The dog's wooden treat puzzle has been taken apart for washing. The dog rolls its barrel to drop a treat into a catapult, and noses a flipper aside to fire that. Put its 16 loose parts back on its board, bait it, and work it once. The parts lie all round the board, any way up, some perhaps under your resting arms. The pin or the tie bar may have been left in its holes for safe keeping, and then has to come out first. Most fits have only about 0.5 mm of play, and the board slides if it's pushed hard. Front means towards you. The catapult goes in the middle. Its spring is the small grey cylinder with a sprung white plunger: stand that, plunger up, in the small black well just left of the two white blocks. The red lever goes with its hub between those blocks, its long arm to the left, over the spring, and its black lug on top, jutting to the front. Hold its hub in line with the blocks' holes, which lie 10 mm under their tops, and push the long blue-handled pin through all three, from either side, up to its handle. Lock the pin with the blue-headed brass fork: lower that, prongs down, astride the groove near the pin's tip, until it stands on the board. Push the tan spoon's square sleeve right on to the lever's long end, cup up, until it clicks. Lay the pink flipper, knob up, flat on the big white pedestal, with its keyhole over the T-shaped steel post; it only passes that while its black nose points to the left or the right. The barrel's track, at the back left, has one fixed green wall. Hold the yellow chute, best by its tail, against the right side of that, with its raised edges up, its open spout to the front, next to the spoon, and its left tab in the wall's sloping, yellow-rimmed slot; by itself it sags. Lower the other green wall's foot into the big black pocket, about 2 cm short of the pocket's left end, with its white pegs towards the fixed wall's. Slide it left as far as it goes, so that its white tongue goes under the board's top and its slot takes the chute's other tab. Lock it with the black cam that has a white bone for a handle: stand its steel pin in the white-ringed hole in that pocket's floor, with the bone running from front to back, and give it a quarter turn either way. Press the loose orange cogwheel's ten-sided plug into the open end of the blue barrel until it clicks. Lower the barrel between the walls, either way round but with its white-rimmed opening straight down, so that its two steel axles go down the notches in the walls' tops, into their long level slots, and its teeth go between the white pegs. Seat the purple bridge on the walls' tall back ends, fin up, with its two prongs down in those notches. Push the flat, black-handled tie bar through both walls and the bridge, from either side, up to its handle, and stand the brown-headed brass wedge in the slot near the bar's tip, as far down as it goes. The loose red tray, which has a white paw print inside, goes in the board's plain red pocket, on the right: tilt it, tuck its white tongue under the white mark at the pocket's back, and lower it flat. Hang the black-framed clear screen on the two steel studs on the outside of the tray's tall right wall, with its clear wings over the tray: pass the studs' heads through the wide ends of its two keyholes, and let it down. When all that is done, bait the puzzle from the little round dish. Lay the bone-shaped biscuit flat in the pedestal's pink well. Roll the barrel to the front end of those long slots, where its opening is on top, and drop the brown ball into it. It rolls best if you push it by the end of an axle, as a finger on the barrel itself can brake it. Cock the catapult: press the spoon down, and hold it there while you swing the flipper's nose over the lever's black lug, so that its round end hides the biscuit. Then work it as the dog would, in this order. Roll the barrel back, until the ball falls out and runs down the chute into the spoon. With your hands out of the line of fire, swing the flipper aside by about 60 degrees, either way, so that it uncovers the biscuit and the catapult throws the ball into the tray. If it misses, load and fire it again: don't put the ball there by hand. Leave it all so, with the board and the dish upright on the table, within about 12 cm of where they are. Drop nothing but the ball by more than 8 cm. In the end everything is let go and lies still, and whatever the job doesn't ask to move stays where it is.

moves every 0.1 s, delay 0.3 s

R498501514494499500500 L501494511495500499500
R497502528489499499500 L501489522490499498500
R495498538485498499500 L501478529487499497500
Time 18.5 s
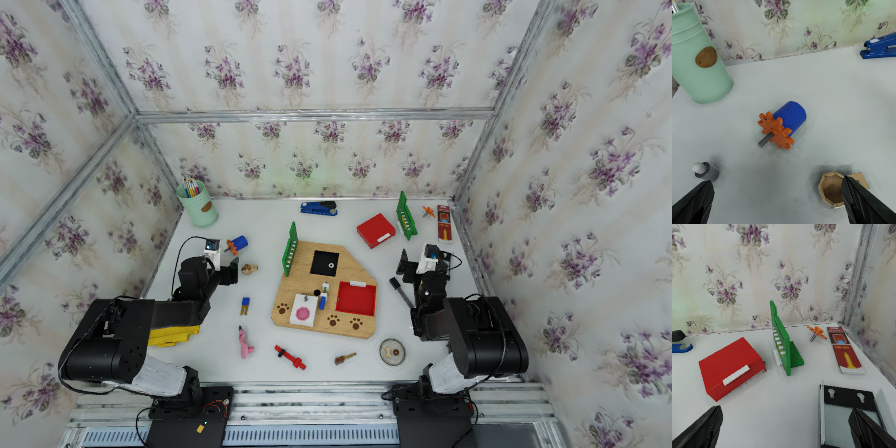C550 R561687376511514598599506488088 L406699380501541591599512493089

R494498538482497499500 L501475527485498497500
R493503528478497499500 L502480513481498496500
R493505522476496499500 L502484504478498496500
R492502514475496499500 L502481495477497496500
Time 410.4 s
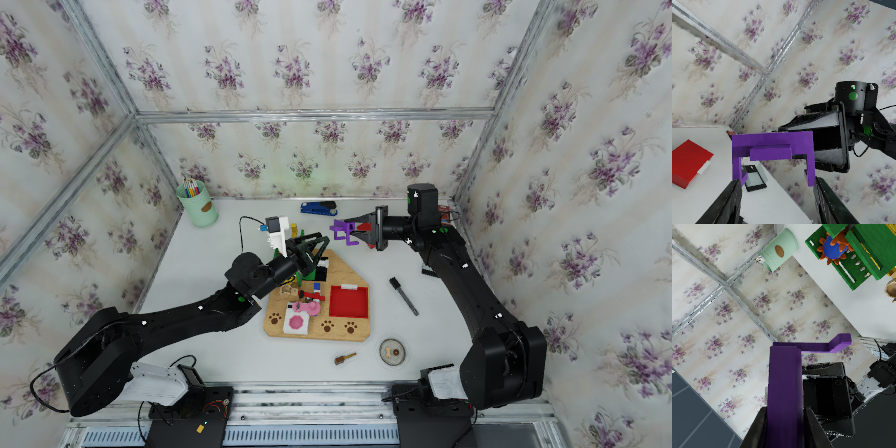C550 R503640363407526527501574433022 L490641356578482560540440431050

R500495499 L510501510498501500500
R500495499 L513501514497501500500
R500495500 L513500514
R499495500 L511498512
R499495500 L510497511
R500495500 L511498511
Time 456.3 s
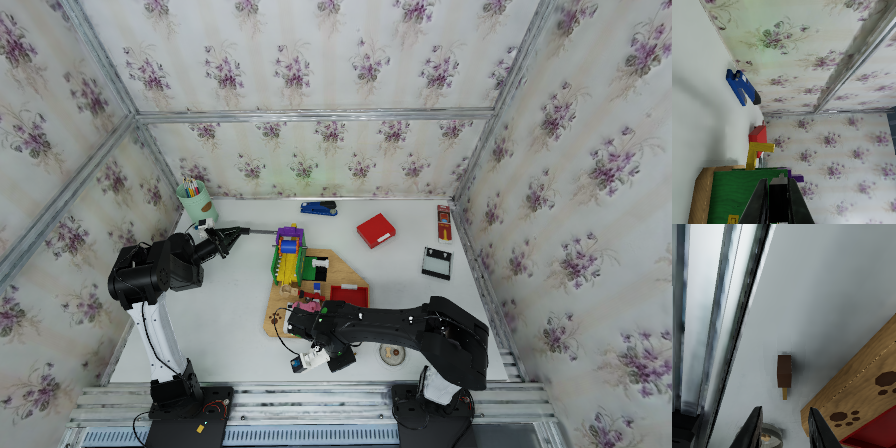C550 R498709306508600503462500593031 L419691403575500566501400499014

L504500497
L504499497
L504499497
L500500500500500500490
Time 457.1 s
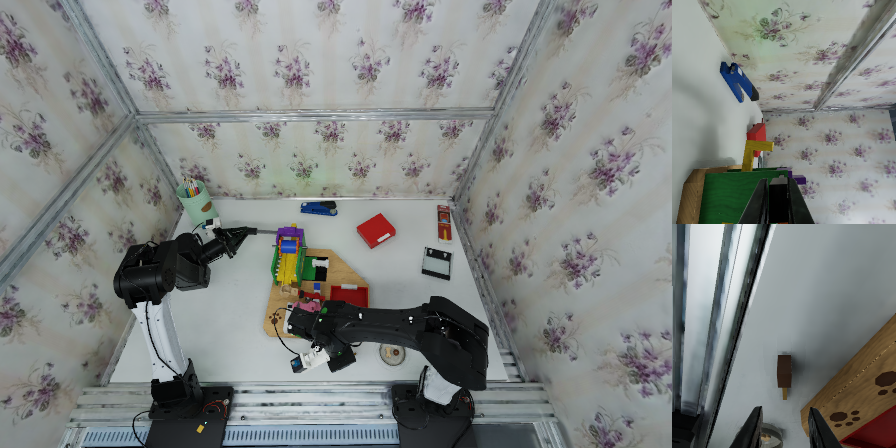C550 R498709306508600503462500593031 L424691403575500566501400499014

L496500500
L497500500
L499500500
hold
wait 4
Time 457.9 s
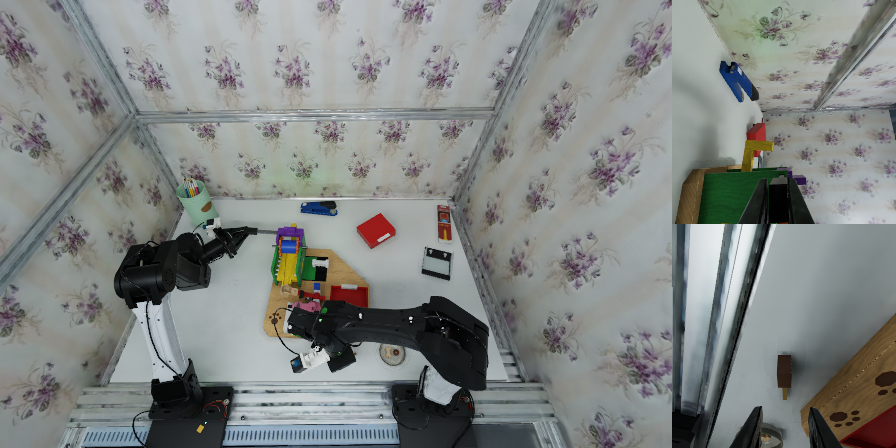C550 R498709306508600503462500593031 L424691403575500566501400499014

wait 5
L502500498
L505500497501499499490
L508500497
L509500497
L511500497
L511500497
L510500497
L510500498
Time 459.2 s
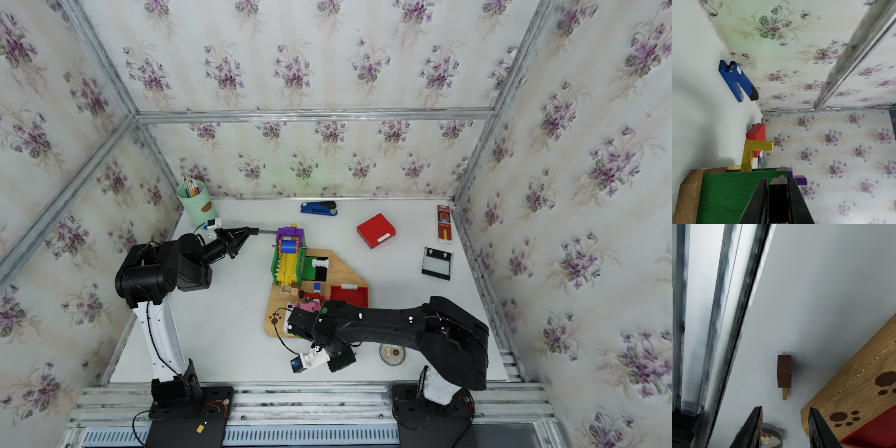C550 R498709306508600503462500593031 L426691403575499566500400499014

L511499498
L511499497502499500490
L511500497
L512500497
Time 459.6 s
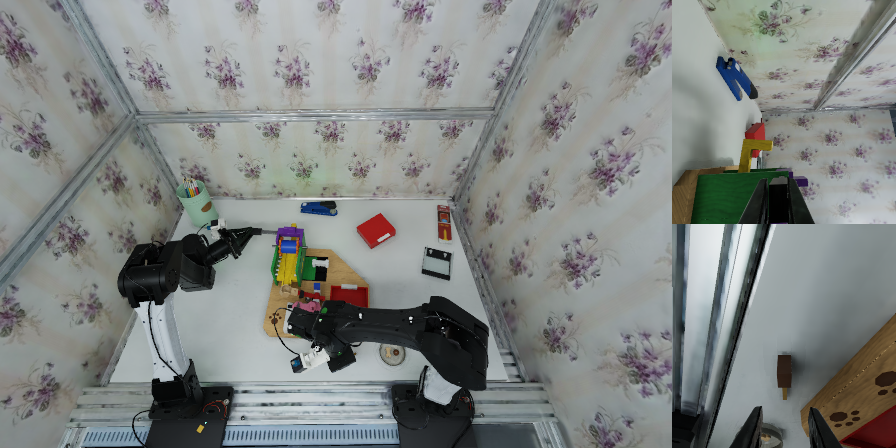C550 R498709306508600503462500593031 L428691402575499566500400498014

L511500498
L510500497
L512500497
L513500497
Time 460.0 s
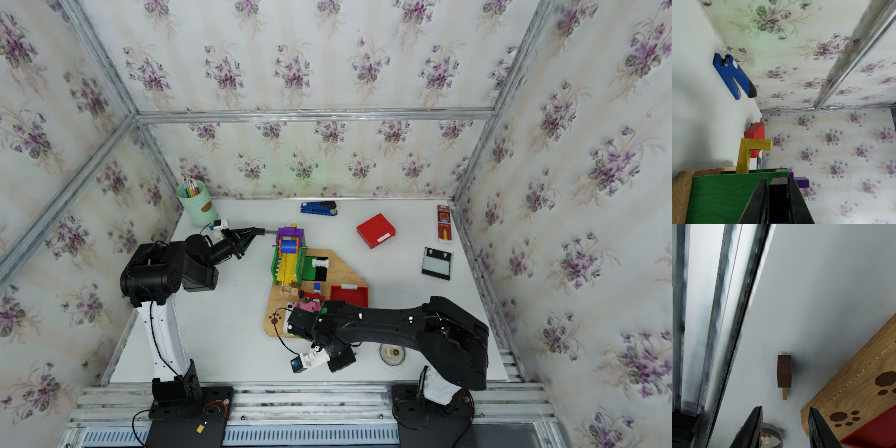C550 R498709306508600503462500593031 L431691402575499566500400497014

L512500497
L511500497
L513500497
L512500497
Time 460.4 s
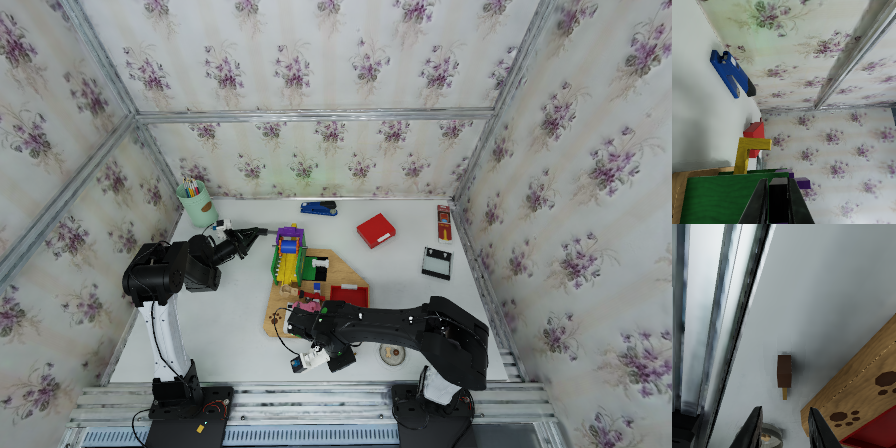C550 R498709306508600503462500593031 L433691402575499567500400497014

L513500497502500499490
L513500497
L513500497
L512500497
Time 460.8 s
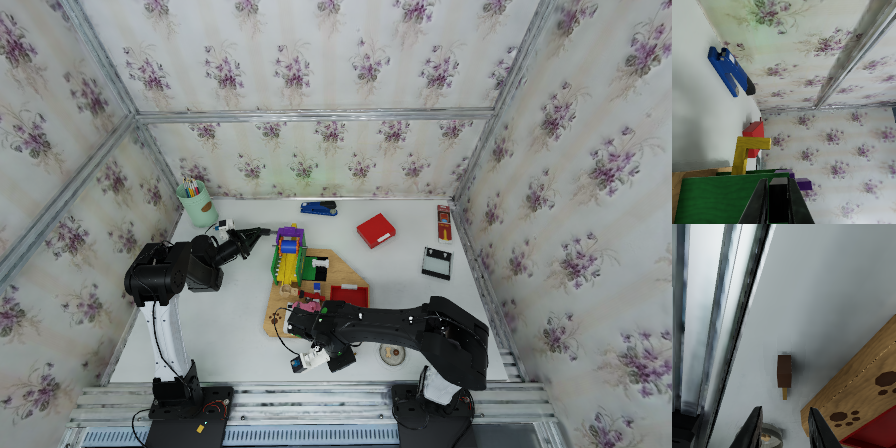C550 R498709306508600503462500593031 L435691402575498567500400497014

L513500497
L513500497
L512500497
L510499497
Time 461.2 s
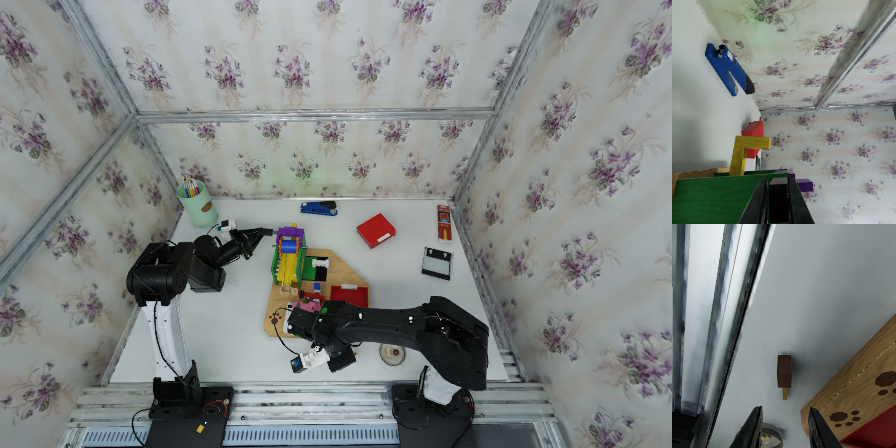C550 R498709306508600503462500593031 L438691402574498567500400497014

L509500498
L509500498
L507500498
L505500498
